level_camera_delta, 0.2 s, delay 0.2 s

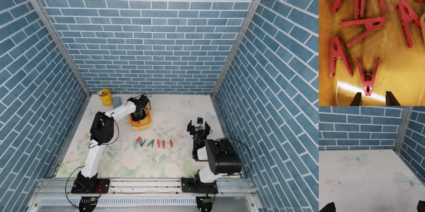R 275 751 485, 22 13 97, 97 -11 -20, 92. L -144 833 564, -6 97 22, 92 -3 39, 29. Camera 879, 1 77 64, 100 -1 0

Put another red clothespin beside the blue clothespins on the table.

R500500500500500500500 L496516498498501501501
